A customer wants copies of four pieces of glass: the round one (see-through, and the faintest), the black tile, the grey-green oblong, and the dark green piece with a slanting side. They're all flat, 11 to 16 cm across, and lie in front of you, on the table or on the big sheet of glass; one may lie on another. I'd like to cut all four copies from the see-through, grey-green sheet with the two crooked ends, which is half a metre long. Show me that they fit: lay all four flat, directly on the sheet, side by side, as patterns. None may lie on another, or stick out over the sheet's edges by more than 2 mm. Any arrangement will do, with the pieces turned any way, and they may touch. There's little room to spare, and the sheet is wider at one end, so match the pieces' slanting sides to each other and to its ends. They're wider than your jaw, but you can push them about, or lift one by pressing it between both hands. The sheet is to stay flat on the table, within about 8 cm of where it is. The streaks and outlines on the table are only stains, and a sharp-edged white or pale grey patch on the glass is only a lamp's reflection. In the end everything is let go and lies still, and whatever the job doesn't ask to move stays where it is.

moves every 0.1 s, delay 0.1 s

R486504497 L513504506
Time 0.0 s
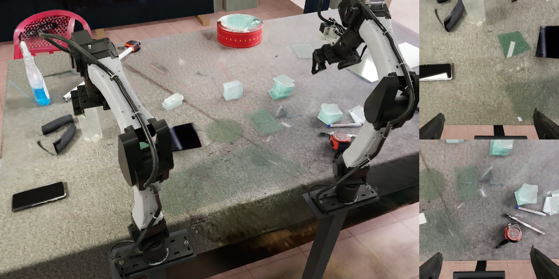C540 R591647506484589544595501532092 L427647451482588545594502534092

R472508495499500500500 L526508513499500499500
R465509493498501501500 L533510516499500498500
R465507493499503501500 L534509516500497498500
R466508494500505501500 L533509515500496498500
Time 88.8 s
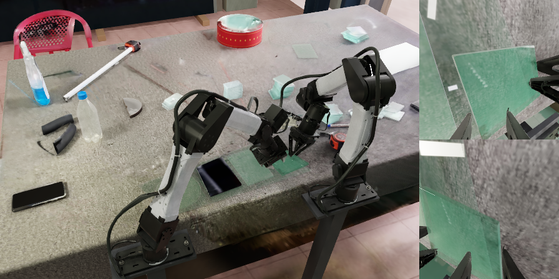C540 R572719485465591478571541557030 L557718472541587526583452529034

R504503488496502503500 L482511501496496503500
R504503488496502503500 L484510500496496503500
R503502489496502503500 L486498502498496502500
R502502489496502503500 L489487504499496500500
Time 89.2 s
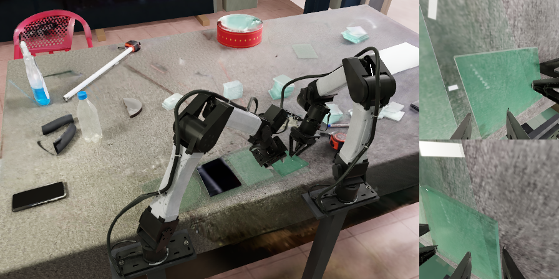C540 R572720485465591477572542556030 L557718472541588525583453529034

R502502489496501503500 L492481506501497499500
R502502489496501503500 L493473508502497498500
R502501490497502503500 L494467509503496497500
R502501490497502504500 L494464510503496496500
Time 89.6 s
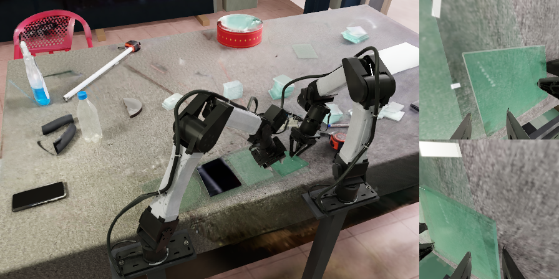C540 R573720484465591477572542555030 L556718471539589523584455530034

R501500492498501503500 L495462510504496496500
R500499496 L495464510504496496500
R499498498 L494470509503497496500
R500497501 L492476506501497497500
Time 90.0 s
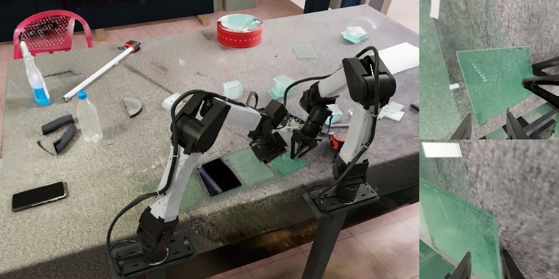C540 R573721482463589475572545552030 L556713472540588525583454530034

R500495504501498501500 L490480503500498499500
R500495507501497501500 L490481500499499499500
R500494509501497501500 L491481501
R500495510 L493480503501499497500
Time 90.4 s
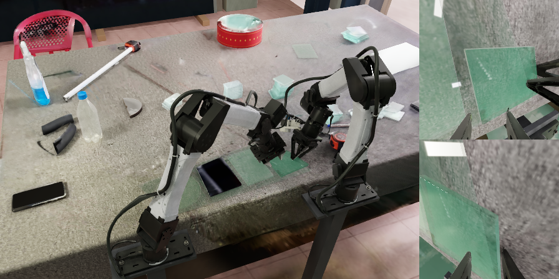C540 R573720482462589474571546554030 L554714471538590523584456531034

R499497510 L494479504501499497500
R500498508 L494480504501499497500
R500498508 L494480504501499497500
R500498508 L495480505502499497500
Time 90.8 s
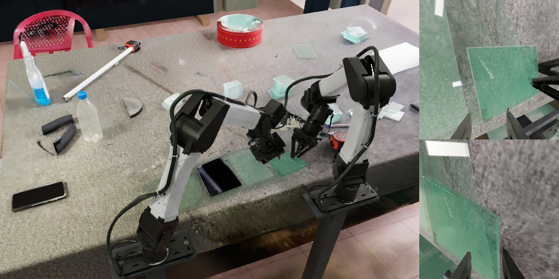C540 R573720483461588474569547555030 L554713471538590522584457532034

R500499507 L496482505502499497500
R500500505 L498489502
R501500503 L499497500
R501500502
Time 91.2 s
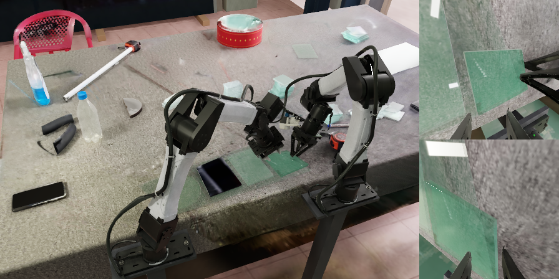C540 R573719484461588474569547555030 L553708472540588524583454532034

hold
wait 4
R498500499500499500500 L493499498
R495499498500498501500 L486496497501500502500
R492499497501496501500 L480495494
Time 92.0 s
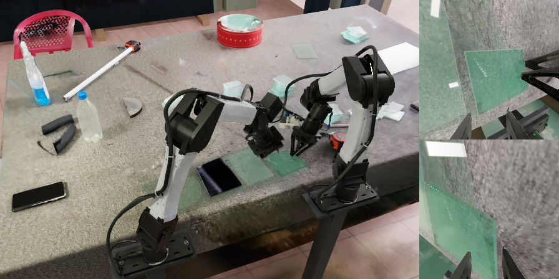C540 R573719485461588474569547555030 L552708473540588524583453532034

R490499496501495501500 L476496491501501503500
R488499495501494501500 L475499490500501504500
R487499495502493501500 L475501490500501505500
R487499496502493501500 L475502490500500505500
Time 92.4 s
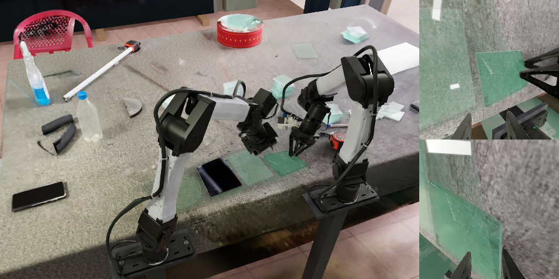C540 R571719484462588473567546558030 L546704472540588526583453531034

R487500496502493501500 L475501490500500504500
R487500497503494502500 L474501490500500504500
R487500496503494502500 L474501491501501505500
R487500495502494502500 L475502491501501505500
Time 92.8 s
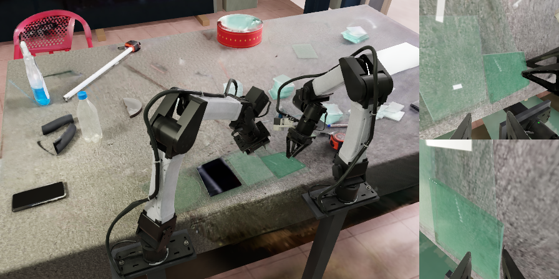C540 R569719482464589472564546562030 L540701470539588526584455530034

R487500495502494502500 L478504491500501505500
R488499496502495502500 L480505492500500505500
R490499497502496502500 L485507494500500504500
R491499498502497502500 L486508494500500504500
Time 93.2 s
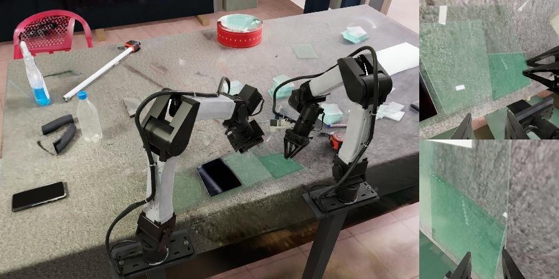C540 R567719481465589471561545565030 L535699469538589527585455528034

R491499499502497503500 L486508494499499504500
R490499498502497503500 L485508494499499504500
R490499498502496503500 L485507494500499504500
R489499497502496503500 L484507493500500504500
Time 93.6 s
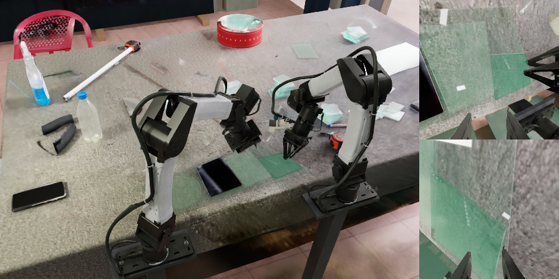C540 R566719481466589471560545566030 L533698468537589527585456528034

R490499498502497503500 L487508494500500504500
R491499498502497503500 L490509495499499504500
R492499498501498503500 L492510495499499504500
R493499498501498503500 L492510496499499504500
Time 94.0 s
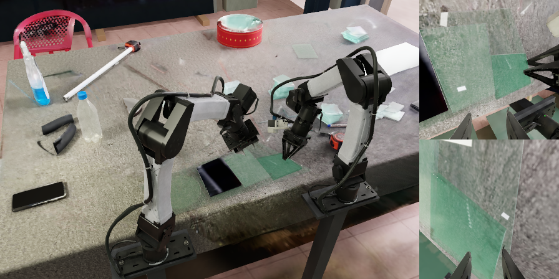C540 R566719481466589471559544567030 L531697468537589528585456528034

R493499498501498503500 L493510496499499504500
R493499498501498503500 L492510496499499504500
R494498498501498502500 L494508496499499503500
R495498497 L496505498
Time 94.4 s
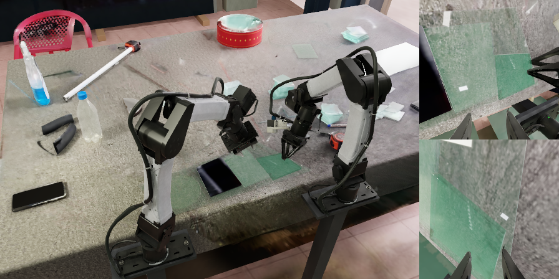C540 R565719481466590471558544568030 L530699467535590527586458528034

R497498498 L498502499
R498498499
R498498499
R498498499
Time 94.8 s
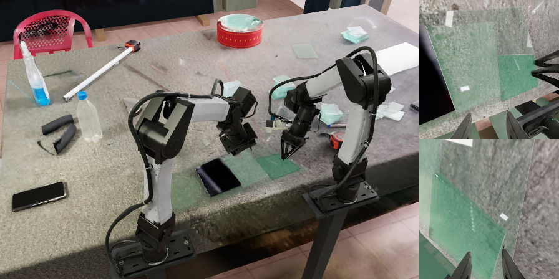C540 R564719481466589471557544569030 L529700467534590527587459529034

R499499499
R502495503502502502500 L501499500
R505490508503504502500 L501498500
R505483507503502501500 L501499500
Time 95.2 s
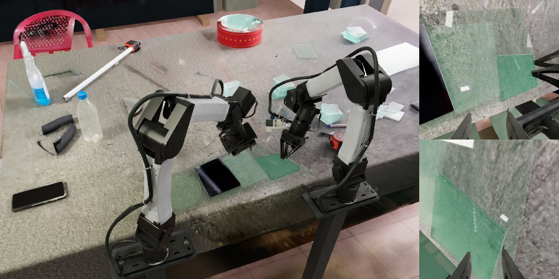C540 R563718481464589472556545570030 L529700467534590527587459529034

R506479505501499500500 L501500500
R503470506503502499540 L491496498501500501540
R498462510506506499540 L480492495501501502540
R498466510506508498539 L479491496502501502537
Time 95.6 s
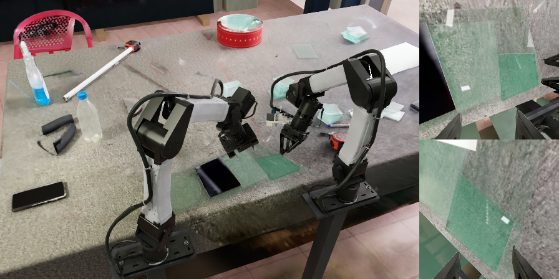C540 R563711481461588473555545570061 L527699465533591527587460529064

R496473509505511497522 L474489496503501502519
R495479505504513496510 L468490493503501504509
R495480503504515496500 L463489492502501504500
R495479505504517496500 L463487494503502504500
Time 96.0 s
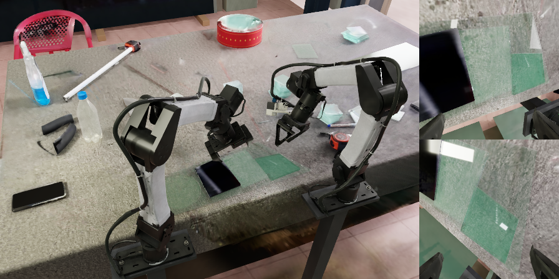C540 R560701481458589482558542569091 L517695463530591529588462529091

R495479506504518495500 L462487493504502505500
R496480507504518494500 L463489492503503505500
R496480508506519494500 L463488493503503505500
R497480509506520494500 L462488494503503505500
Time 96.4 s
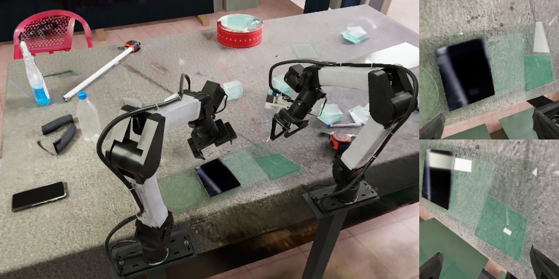C540 R556694480456589490566540564091 L504690460526591532589464528091

R497480510507520494500 L464489493503503505500
R497480512507521494500 L464489493503504504500
R497481511506521494500 L464489493503504504500
R498483512506520494500 L467490493502504504500
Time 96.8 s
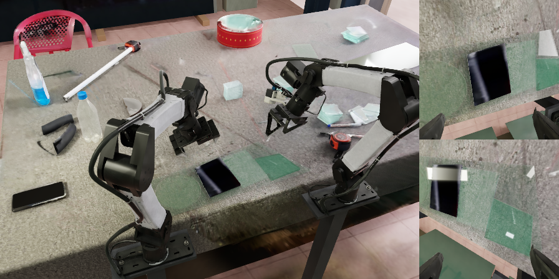C540 R552688478456590498574537557091 L490685457521591535591468527091

R501488513505517494500 L480494495501505503500
R503489513505516494500 L485496497501505502500
R504490512505515494500 L486496498501504501500
R503489511506514495500 L486494498501504500500
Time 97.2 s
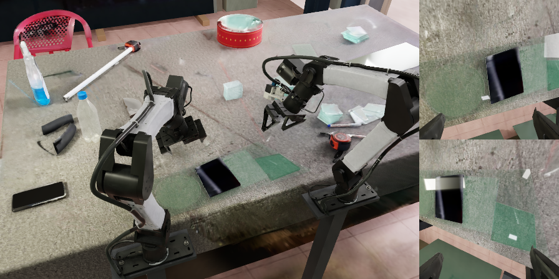C540 R549685478458591505580535549091 L481683455517591537592472526091

R505490511505513495500 L490495498501504500500
R505492512505512495500 L493495499500504499500
R506493512505511495500 L495495500500503499500
R506493511505510495500 L496494501501503498500
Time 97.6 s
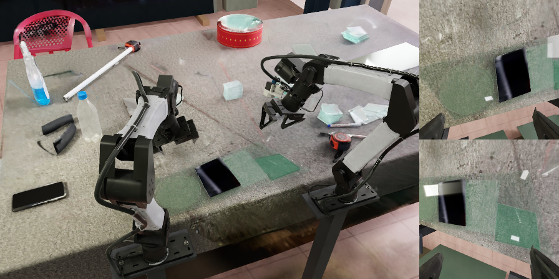C540 R548683478459591508583534545091 L476682454516592536593474525091

R506493512505509495500 L497493502502503498500
R505492512505509496500 L497492502502502498500
R505493512505509496500 L498493502501502498500
R506494511505508496500 L500494503501502498500
